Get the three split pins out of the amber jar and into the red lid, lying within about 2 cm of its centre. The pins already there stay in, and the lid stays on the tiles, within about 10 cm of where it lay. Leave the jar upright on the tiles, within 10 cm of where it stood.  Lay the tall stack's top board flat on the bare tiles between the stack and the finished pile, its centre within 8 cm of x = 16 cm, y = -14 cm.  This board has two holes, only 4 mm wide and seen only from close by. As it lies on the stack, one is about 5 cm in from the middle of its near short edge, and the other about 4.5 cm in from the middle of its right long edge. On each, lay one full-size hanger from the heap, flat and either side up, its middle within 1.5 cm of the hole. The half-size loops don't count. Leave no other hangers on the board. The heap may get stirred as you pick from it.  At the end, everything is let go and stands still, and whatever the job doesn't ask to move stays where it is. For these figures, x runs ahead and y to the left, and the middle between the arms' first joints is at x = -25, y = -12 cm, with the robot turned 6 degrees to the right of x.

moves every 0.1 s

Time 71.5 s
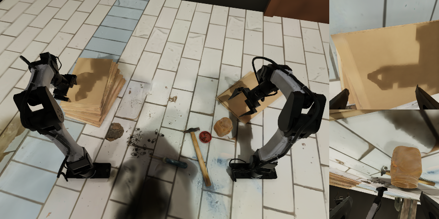C560 R583699368442581487546518413091 L380704391502598522517478596092

L498518496497496498500
L497518496497496498500
L497517496497496498500
L497514495497497498500
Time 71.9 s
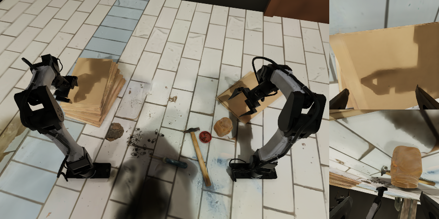C560 R583699368442580487546519413091 L380706391502598521515479596092

L497511495497497498500
L497509496497497499500
L498509496497498499500
L498509496498498499500
L498508496498498498500
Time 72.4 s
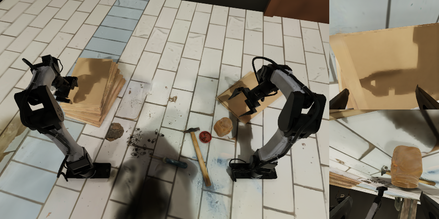C560 R583699368442580487546519413091 L380707390502598521515479597092

L498507497498498499500
L499504498
L500502499
hold
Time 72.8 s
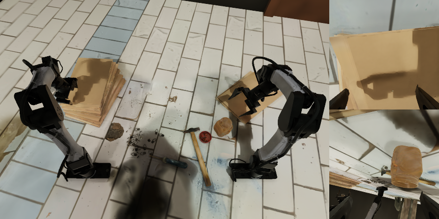C560 R583699368442580487546519413091 L379709390503598519513481597092

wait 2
L501502502
L501503505
L501503505
L501504506
L501503506
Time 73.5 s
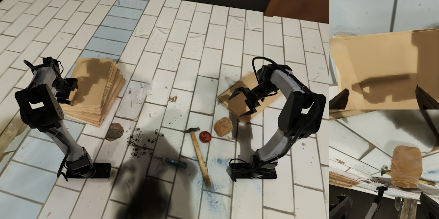C560 R583699368442580487546519413091 L379711390503598519512481597092

L501502505
L502505503
L503507502
L503507501
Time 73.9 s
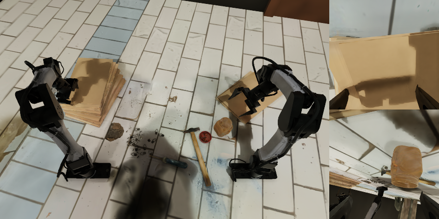C560 R583699368442580487546519413091 L379712391503598519512480597092

L503507500
L500500500
L500500500500500500500
L500499500
L500498500
L500497500
L500496500
L500495500
L499494500
L499493500
L499492502
L499492502
L498496502
L498501503
L495501509502501500500
L492501515
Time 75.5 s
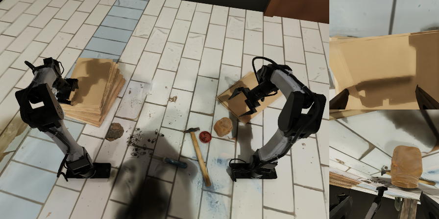C560 R583699368442580487546519413091 L378712391503598519512481597092

L486500523502503500500
L483500527502504500500
L482501526503505500500
L482501526503506500500
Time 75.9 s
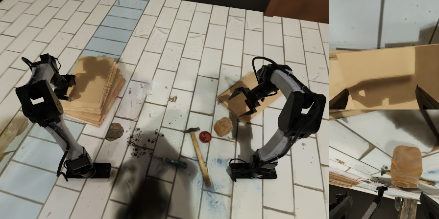C560 R583699368442580487546519413091 L373712398503598521512479597092

L483501527503507500500
L483501528504508500500
L485501528505510499500
L486502528505511499500
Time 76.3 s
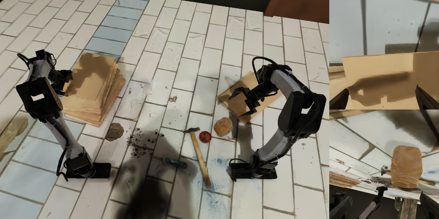C560 R583699368442580487546519413091 L367711406504597524516475595092

L487502529505511499500
L488503529506512499500
L493503520504510499500
L497504511502507499500
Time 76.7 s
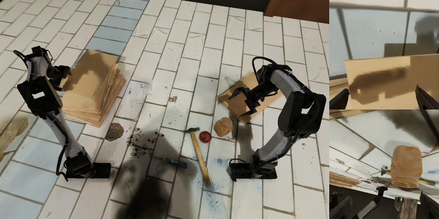C560 R583699368442580487546519413091 L363711413507596529523470593092

L495502499508505497500
L489499492516504495500
L489502486520504493491
L493503483520505491491
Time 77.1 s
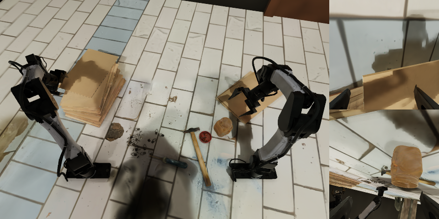C560 R583699368442580487546519413091 L358716410510590542520456588086

L501489490524506491487
L504474496528506493491
L504474496528506493488
L504478495527506492492
